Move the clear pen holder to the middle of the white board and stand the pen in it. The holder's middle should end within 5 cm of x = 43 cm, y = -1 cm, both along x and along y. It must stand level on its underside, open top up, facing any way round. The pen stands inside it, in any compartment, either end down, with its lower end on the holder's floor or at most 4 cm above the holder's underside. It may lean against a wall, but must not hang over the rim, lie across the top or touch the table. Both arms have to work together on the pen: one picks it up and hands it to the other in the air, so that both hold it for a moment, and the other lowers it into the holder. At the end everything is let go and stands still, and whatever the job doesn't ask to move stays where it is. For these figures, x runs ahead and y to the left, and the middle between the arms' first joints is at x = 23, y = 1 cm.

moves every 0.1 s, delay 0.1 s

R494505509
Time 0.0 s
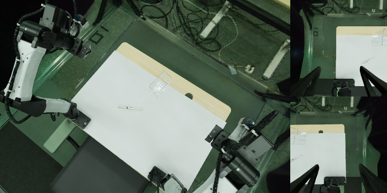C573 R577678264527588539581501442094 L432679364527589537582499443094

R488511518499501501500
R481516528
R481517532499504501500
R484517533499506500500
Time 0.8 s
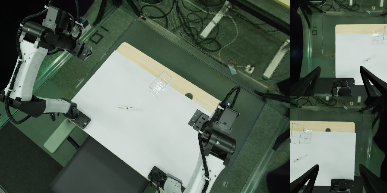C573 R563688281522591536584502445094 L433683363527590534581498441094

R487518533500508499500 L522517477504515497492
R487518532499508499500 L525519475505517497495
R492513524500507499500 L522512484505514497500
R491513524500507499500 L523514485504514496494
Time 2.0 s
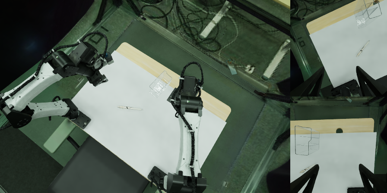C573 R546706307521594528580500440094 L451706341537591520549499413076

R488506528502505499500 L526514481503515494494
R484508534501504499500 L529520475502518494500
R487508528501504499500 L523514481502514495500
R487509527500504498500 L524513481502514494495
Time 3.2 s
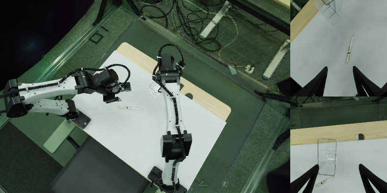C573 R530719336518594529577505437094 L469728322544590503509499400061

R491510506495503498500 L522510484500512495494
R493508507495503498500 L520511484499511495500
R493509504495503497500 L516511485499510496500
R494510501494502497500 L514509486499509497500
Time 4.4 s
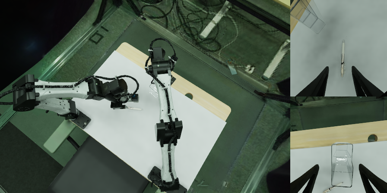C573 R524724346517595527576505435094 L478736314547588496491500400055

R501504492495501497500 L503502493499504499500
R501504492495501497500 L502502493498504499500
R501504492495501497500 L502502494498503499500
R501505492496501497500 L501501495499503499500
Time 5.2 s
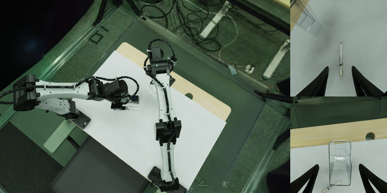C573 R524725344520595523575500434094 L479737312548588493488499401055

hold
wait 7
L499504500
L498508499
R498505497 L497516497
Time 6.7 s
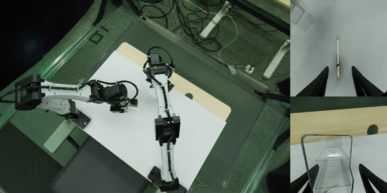C573 R524739339522597510574491434094 L476745310545589492486498401055

R497476515514501501500 L508508503500498497500
R497475514513500501500 L508506503501498497500
R497477513512500501500 L506505503500498497500
R497480510510500501500 L504507503
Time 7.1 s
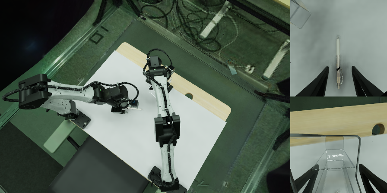C573 R524743340521597513574493433094 L477749310546588492486498401055

R497480509510500501500 L502508502
R497479510510500501500 L503507503
R497480509509500501500 L503506503
R497483509508500501500 L503506503
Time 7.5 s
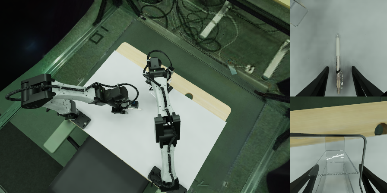C573 R524745340521597515574494433094 L477753310546588492486498401055

R498484508508500501500 L503504503
R498484508508500501500 L503502502
R498484508507500501500 L500502502
R498484508506500500500 L499502502
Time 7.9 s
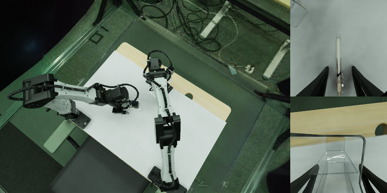C573 R524744340521596516574495433094 L478753310548588492486499401055

R498484507506500500500 L498502502
R498484507506500500500 L498502502
R498485507506500501500 L498502501
R498485506505500501500 L498502500
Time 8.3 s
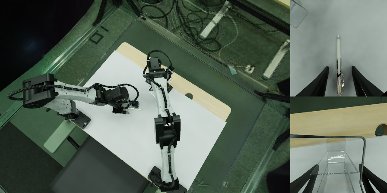C573 R523744341521596518574496433094 L478753310548587492486499401055

R499486503504500500500 L498502500
R499489501 L498502500
R499493500 L498502500
L498502500
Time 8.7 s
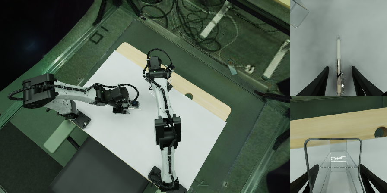C573 R523740342521595522574500433094 L479753310548587492486499401055

R501503499 L498502500
R501504498 L498502500
R501504499 L498502500
R501504499 L498502500
R501503499 L498502500
R500503499 L498501500
R500503499 L498502500
R500503499 L498502500
R500503499 L498502500
R500503499499500500460 L498501500500500501460
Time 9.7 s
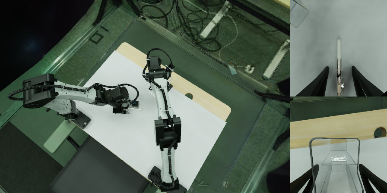C573 R523740342521595523574500433094 L479753310548587492487499401055

R500503499499500500460 L498502500500500501460
R500503499499500500474 L497501499500500501470
R500503499499500500491 L497501498500501501490
R500502500499500500491 L496501498
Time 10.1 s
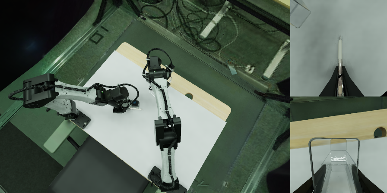C573 R523740342521595523574500433060 L479753311549587493488500401010

R500503500499500500491 L496501498
R500502500 L497501498
R500502501 L498501498
R500491501 L498492499
R500479501 L498483500
R500469501 L498468500
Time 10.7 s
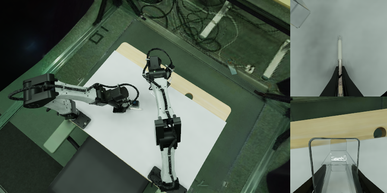C573 R523739342521595522574500433060 L478753311548587493487499401009

R500463499 L502453500
R501476495 L510449502501500496500
R501491492496500500490 L516451504502500493500
R501503491495500500490 L515460504502500493500
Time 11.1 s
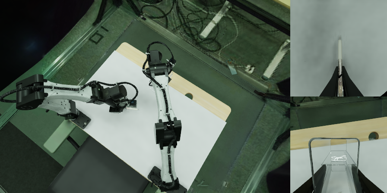C573 R523728344521594526574502433060 L474747310542590492487497401009

R501503494496500500490 L514466503502500494500
R500501498 L517466504502500492500
L520464505502500490500
L521463505503500489500
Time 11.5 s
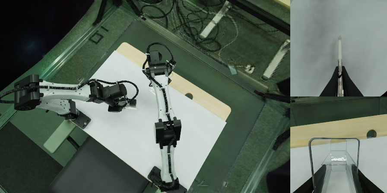C573 R523729343521595522574499433060 L473744309539592491488495401009

L522463505503500489500
L522465505503500488500
L522468506503500488500
L521470505503500488500
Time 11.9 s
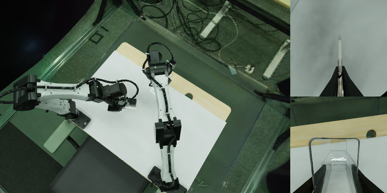C573 R523729343521595522574499433060 L473741309538592491488495401009

L522471505503500488500
L523471505503500488500
L523471505503500488500
L520474505503500489500
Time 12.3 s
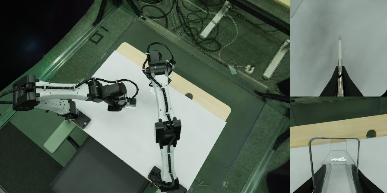C573 R523729343521595522574499433060 L474739310540591491488496401009

L514483504502500493500
L508493503501500496500
L506498502
L504499501
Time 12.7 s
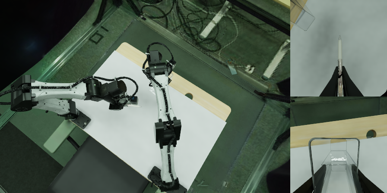C573 R523729343521595522574499433060 L477734310546588492487498401009

L503500500
hold
hold
hold
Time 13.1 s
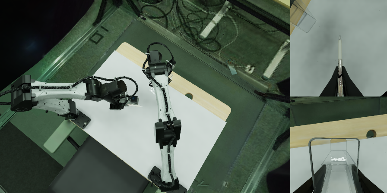C573 R523729343521595522574499433060 L478734310548588493487499401009

hold
hold
hold
hold
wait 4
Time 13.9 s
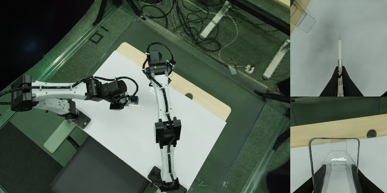C573 R523729343521595522574499433060 L478734311548588493487499401009

hold
L499496505500499496500
L499491510500498492500
L498483517501496485500
L495477522501495479500
L495474524502495476500
L497473524502496475500
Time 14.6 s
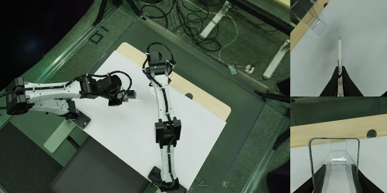C573 R523729343521595522574499433060 L478729317560580497494501400009

L500472523502497475500
L500472522502498474500
L501470522503498473500
L501469521503498472500
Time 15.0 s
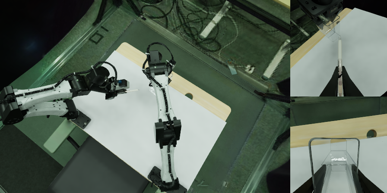C573 R523729343521595522574499433060 L476721326577564504504502400009

L501467521503498472500
L501465521503498472500
R496500492500495500490 L501463521503497471500
R492500483500491500490 L501462521503497470500
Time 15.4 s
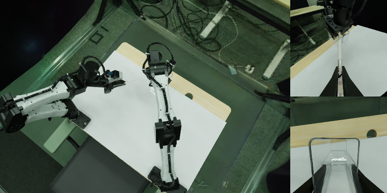C573 R523729342521595522574499433060 L476714335589544511511503401009

R485500470500485500490 L500462520503497471500
R477485467505479501490 L499462520503497472500
R476472480510480502490 L500469514502498477500
R475471482512478503490 L498470514502498478500
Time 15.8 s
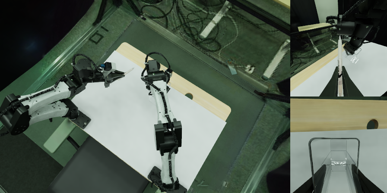C573 R520736330519597514581492441060 L475706343596521517517501401009

R476478480510478503490 L497469515502497477500
R481487477507480502490 L496473513502497480500
R478488475506479502490 L496480506502498485500
R475487474507477502490 L496484499502500490500
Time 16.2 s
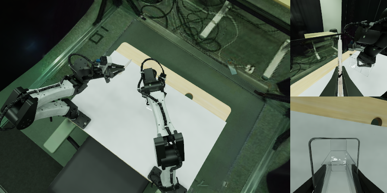C573 R514733322514597520590496456060 L476700349598504521521499402009

R478487476507480502490 L495490498502500494500
R477486473507479502490 L495498498500500497500
R477487472507478502490 L495502499
R480489475506480502490 L496503499
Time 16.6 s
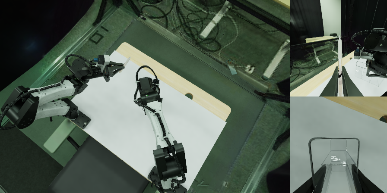C573 R508733313509597523596497473060 L476696349598498520520500402009

R478489473505479502490 L497503499
R478490472506478503490 L498501499
R478495468505478502490
R478497469505479503490
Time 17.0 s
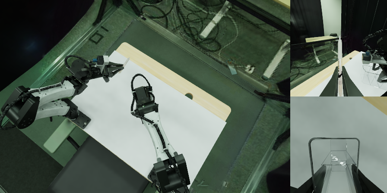C573 R503733303504597525600498491060 L475697348598497520520499402009

R482504480505483503490
R487510487505487503490
R491512494505491503490
R493510498506494503490
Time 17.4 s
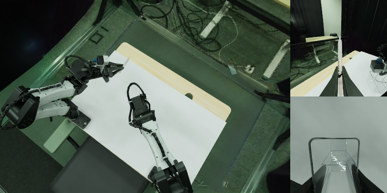C573 R499737295500597524600498505060 L475697348598497521521499402009

R493504502506495503490
R493503502506496503490
R494502499504496502490
R495501498503496502490
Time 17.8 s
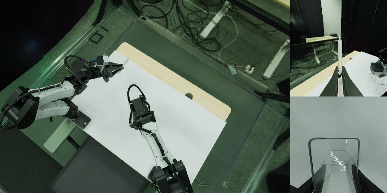C573 R498739296499596527600499506060 L475697348598497521521499402009

R496501496502496501535
R496500496502496501535
R496500496502496501524
R496501495502496501500
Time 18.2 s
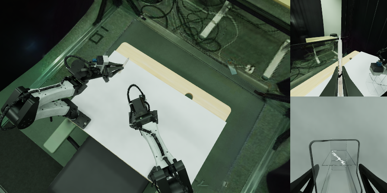C573 R498740296499596528600499507093 L475697348598497521521499402009

R497499496502497501500
R498496499502498501500
R498494502503499501500
R499496502
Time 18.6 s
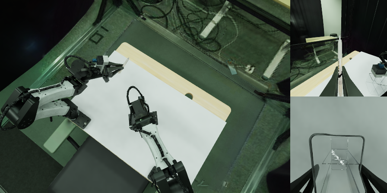C573 R498740295498596528600499510093 L475697348598497521521499402009

R500486500
R501476499
R501462499
R502452499500500501500
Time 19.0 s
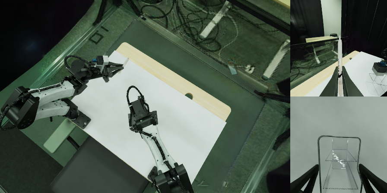C573 R497736296497595531599500510093 L475697348598497521521499402009

R503448497499499501500
R505465493497499500500
R512469491499495503492
R519470488502491507492
